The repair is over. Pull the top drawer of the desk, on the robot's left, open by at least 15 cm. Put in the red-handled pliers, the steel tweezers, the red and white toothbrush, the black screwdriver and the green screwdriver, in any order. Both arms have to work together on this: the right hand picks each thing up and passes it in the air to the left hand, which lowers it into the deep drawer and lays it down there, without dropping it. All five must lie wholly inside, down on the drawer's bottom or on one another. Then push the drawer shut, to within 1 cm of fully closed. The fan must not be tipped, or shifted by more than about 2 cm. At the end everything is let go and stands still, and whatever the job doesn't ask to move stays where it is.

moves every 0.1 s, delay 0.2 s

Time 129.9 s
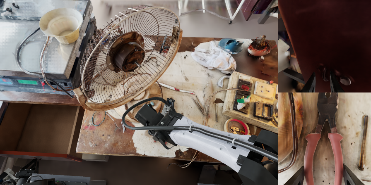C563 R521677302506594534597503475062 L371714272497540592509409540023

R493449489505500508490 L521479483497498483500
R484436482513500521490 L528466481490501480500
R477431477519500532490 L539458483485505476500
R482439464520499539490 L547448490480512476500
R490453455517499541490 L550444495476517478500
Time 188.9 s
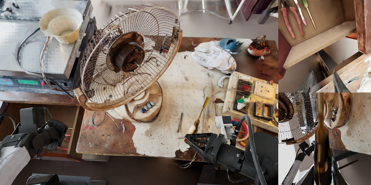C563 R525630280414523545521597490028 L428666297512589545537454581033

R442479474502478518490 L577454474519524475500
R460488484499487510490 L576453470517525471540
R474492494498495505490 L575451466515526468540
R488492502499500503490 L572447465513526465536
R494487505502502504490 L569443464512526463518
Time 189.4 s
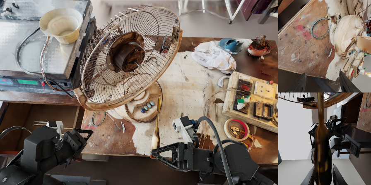C563 R502623269401500515499600499028 L457647284555562556544422544072

R497487506502503503490 L563440468510525464508
R498487506503502503490 L559438472509525465500
R498487506503502503490 L556439485509523471500
R498487505503502503490 L555448494508522477500
R499488505503502502490 L555468499505517487500
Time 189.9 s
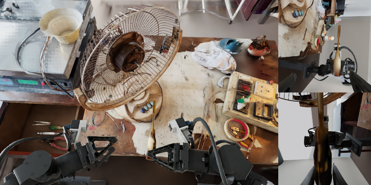C563 R501623269401498515498600498028 L481620274592508539505400509090

R499488504503502502490 L556479498503514492500
R499488503503501502490 L549480496502510493500
R499488502503500502490 L541473497504505491500
R499491501 L526477498503502492500
R500495500 L517476500503500493500
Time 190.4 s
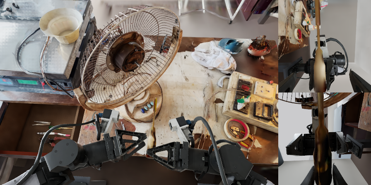C563 R501621270401497517497600499028 L501617275597498524497400505090

L509488504500499497500
L507497507499498500500
L505494506
L505490504
L505486502501500496500
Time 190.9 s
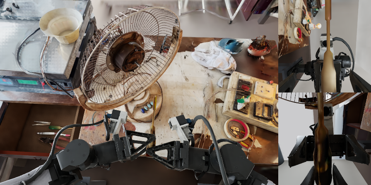C563 R500620271401496517496600500028 L504620275597501525499400506090

L505486502501500496500
L504486502501500496500
L504485501501500496500
L504485501501500496500
L503486501501500496500
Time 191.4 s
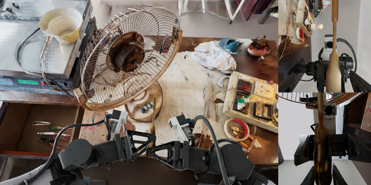C563 R500620270401496517496600501028 L505620276597501525500400506090

L502490501
L501496500
hold
hold
hold
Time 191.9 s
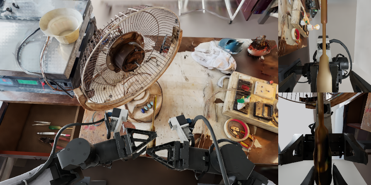C563 R500620270401496516496600501028 L505617276597498526496400505090

L501499500500500500460
L500500500500500500460
L500500500500500500460
L500501499500500500460
L500501499500500500461
L500501499500500500477
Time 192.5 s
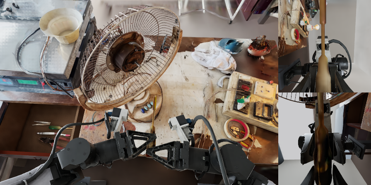C563 R500620270401496516496600501028 L505617276597497526496400505024

L500501499500500500477
L500501500500500500477
R500500501499501500522
R500500500499501500522
R500500501500501500518
R500503502
